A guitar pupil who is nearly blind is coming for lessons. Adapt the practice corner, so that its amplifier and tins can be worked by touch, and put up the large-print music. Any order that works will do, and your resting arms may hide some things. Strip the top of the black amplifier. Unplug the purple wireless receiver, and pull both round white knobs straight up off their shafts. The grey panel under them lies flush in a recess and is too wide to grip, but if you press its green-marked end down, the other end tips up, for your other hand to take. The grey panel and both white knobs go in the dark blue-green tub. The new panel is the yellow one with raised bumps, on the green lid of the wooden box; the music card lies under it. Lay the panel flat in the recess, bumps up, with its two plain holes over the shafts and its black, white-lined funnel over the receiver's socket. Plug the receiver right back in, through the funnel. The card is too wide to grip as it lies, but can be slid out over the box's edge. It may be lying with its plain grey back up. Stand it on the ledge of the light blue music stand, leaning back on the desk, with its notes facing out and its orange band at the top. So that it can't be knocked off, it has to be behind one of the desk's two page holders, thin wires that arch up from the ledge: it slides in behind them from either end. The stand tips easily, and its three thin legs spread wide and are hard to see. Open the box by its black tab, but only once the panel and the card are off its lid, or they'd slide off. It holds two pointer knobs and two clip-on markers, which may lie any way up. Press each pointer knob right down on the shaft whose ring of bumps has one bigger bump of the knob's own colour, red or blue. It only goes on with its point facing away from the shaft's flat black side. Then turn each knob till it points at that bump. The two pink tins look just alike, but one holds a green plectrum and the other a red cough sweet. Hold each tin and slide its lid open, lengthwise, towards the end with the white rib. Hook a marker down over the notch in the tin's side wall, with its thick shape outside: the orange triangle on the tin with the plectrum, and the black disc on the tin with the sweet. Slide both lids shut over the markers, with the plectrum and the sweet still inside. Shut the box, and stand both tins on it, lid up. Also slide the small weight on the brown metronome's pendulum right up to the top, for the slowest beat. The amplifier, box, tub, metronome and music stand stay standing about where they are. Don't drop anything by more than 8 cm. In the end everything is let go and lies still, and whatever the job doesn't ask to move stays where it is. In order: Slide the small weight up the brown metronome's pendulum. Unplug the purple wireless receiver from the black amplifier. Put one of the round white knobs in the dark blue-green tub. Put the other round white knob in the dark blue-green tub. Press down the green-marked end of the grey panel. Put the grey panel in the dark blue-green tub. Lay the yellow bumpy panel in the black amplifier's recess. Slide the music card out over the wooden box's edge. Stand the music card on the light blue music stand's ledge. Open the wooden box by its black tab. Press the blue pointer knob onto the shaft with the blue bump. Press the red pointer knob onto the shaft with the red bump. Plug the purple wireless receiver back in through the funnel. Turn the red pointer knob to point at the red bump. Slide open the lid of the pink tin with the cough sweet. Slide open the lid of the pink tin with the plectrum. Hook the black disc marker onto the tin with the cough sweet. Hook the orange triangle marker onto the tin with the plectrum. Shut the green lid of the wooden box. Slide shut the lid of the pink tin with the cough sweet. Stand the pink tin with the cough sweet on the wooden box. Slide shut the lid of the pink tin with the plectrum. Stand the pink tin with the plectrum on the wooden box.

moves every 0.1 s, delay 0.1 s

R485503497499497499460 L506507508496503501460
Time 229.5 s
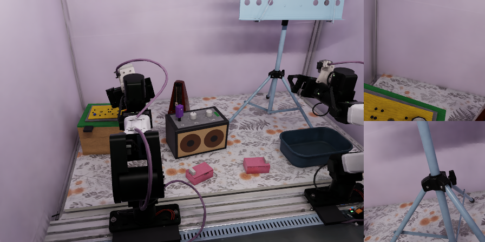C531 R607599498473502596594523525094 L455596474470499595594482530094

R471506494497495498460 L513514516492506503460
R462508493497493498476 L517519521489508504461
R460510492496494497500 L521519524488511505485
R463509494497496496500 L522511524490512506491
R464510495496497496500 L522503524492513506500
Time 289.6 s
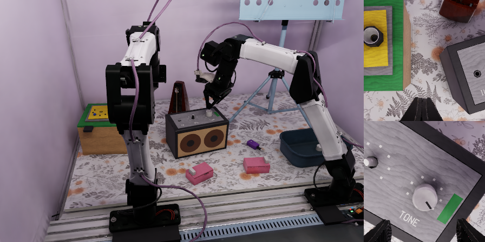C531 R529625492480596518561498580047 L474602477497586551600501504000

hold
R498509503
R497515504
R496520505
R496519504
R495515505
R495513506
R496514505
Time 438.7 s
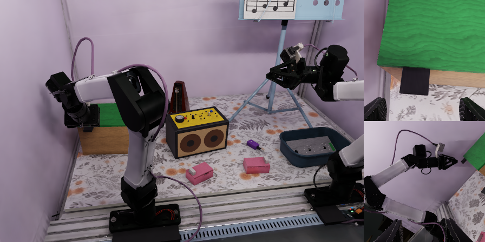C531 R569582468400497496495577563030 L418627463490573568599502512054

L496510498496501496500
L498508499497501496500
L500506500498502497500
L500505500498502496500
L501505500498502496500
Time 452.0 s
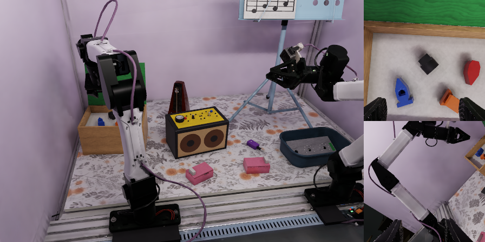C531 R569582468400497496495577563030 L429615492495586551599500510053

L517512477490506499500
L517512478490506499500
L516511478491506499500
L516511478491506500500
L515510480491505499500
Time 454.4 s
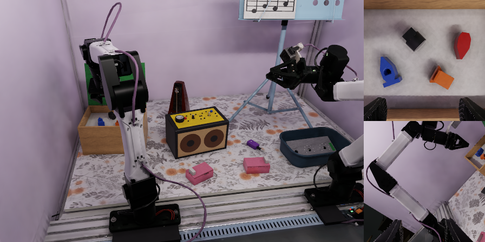C531 R569582468400497496495577563030 L433618486498590543600500504053

hold
hold
L494507502494495498485
L487515505489490496485
L481522507483486495490
L478530505479483494500
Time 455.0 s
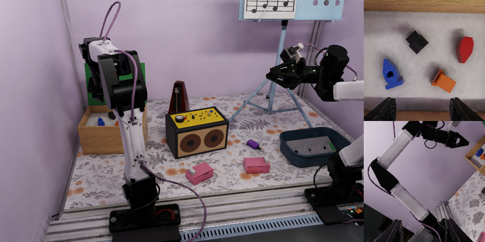C531 R569582468400497496495577563030 L432618488498591541600499508039

L480532499477483494500
L483527494478483495500
L486521492480485497500
L491515489485489498500
L493514488486491498500
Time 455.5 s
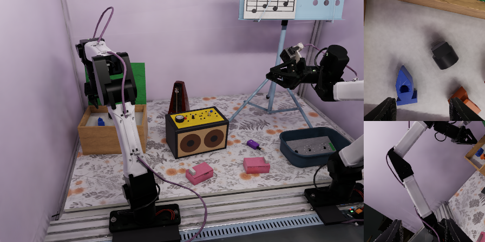C531 R569582468400497496495577563030 L425627494497597523597496525039

L494513488487492498500
L492512492488493498500
L492515492487493498500
L493515490487493498500
L492514490487493498500
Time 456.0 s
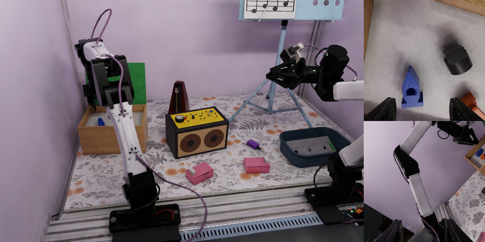C531 R569582468400497496495577563030 L422629494497599515594498533039

L493513489488494499500
L495510489490496499500
L497509487491497499500
L498507488493498499500
L498506490494498499500
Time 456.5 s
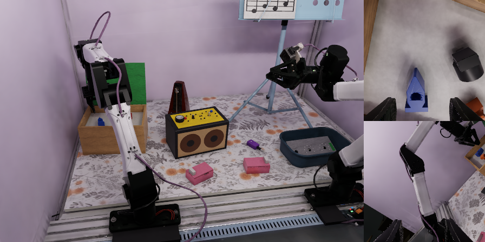C531 R569582468400497496495577563030 L421631494497600509593499537039

L497506490494498499500
L497506490494498499500
L498506492495499499500
L499505494496499500500
L500502497
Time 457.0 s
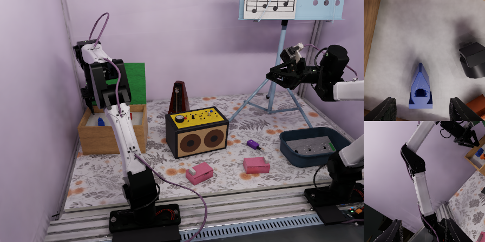C531 R569582468400497496495577563030 L420633492498600506592500538039

hold
hold
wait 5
L501509500499501499500
L501515499
L501521498497501498500
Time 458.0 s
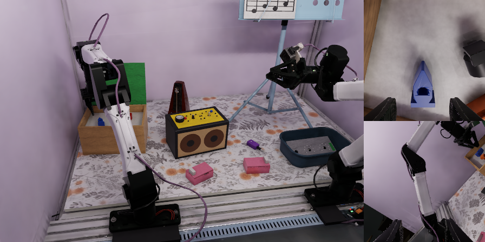C531 R569582468400497496495577563030 L420633492498600504592500539039

L501519498498501498500
L500516500499501499500
L500515500
L500516500
L499515500499502500500
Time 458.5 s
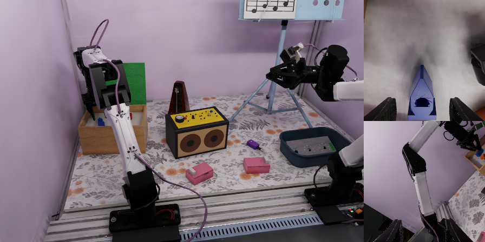C531 R569582468400497496495577563030 L421638491500600501592500539039

L499513500
L499513500499502500500
L500514499
L500511499
L500510499
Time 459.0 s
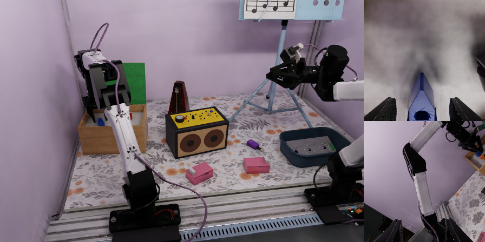C531 R569582468400497496495577563030 L421641491500600501592500539039

L501509499
L501508499
L501508498
L501508498
L501506499
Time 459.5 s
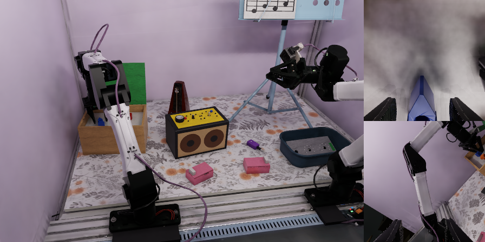C531 R569582468400497496495577563030 L421642491500600500592500539039

L500502500
hold
hold
hold
hold
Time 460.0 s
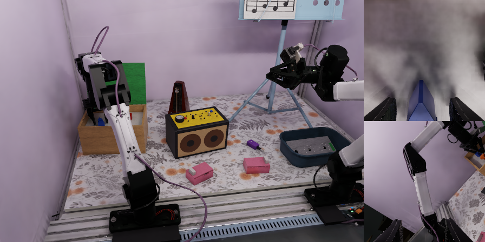C531 R569582468400497496495577563030 L421644491501600500593500538039

hold
L500499500500500500472
L500499500500500500472
L500499500500500500482
L500499500500500500493
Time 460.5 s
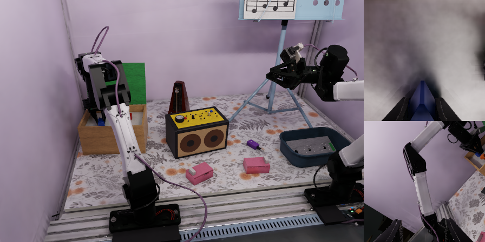C531 R569582468400497496495577563030 L421644491501600500593500537018

L500499500500500500493
L500499500500500500493
L500488500
L500478500501500500490
L500468501502500501490
L500464499502500501504
L502476496
L503488495
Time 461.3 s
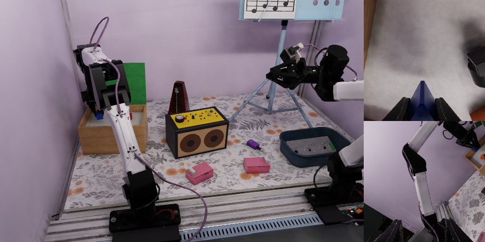C531 R569582468400497496495577563030 L420634492498600504593500537018

L503498494497500498490
L502500496
L501500498499500499504
hold
hold
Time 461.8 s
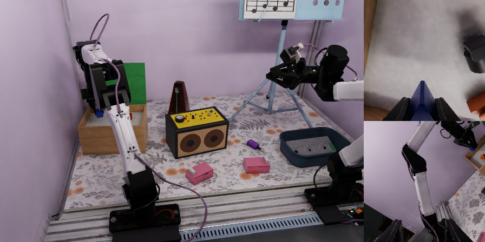C531 R569582468400497496495577563030 L421633491499600503593500537018

L499499501500500500490
hold
L499500500500499500504
L500500499
hold
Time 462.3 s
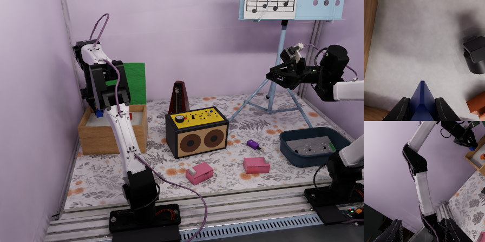C531 R569582468400497496495577563030 L420633491499600503593500537018

R495502501492500498532 L510498497504507501490
R490505501484500497532 L519495495508514502490
R486506502477499496520 L528491493512520504504
R482505502475499496500 L529478502520523506500
R482507503473499495500 L531473510525526507500
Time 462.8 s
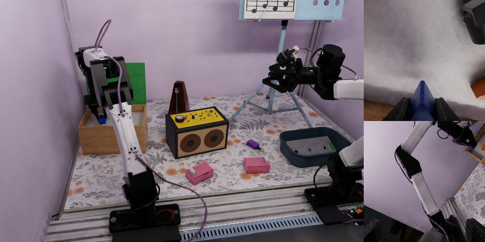C531 R567584469400499495497586551061 L426636485501600500596499528018

R482508504472500494500 L531478512525527506490
R482509504470500493500 L531484511523527505490
R482509504470499492500 L531487511522527505504
R482509503470499491500 L532486510522527506500
R482510502470499491500 L534484510522527506500
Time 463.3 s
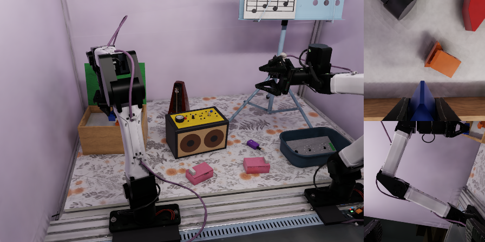C531 R561587470400505494503598521061 L437631482498598520600502499018

R482510500471499490500 L534482509523527506490
R483510499471498489500 L534482509523527506490
R483509499471498489500 L534484508523528506504
R483509499472498488500 L535484508522528506500
R483510497472498487500 L535484508522528506500
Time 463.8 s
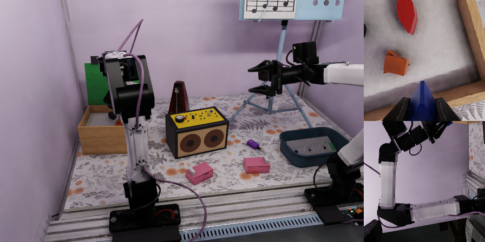C531 R554590471402515490516598488061 L448628480500592538595512471018

R483510496472497487500 L536483507522527506490
R483509496472497486500 L537484506523527506490
R483510495472497486500 L537483505523527506504
R484510494473497485500 L537483505523527506500
R484510493473497485500 L537483506523526506500
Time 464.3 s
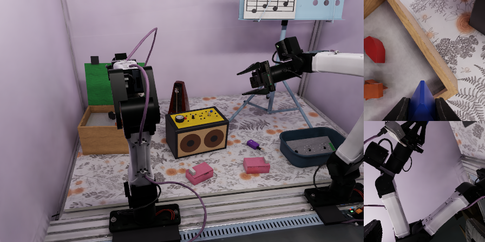C531 R548594473405527483532585459061 L460625477507584554581527448018

R485509492473497484500 L538483505523526507490
R485509492473497483500 L539483504524526507490
R485509491473497482500 L538482504524526507504
R486509491474496482500 L538482503525526507500
R486510490474496481500 L538482503525525507490
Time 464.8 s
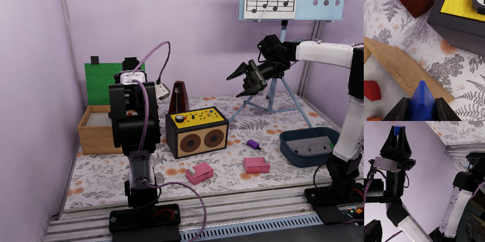C531 R541597474412539472548563439061 L471622475517573566561545435018

R487510489474496481500 L539482502525525507490
R488510488474496480500 L539481502525525507504
R488509486474496479500 L539480502526525506500
R493505486479497485500 L539480501526524506490
R498502485485498490500 L540480499526524506490
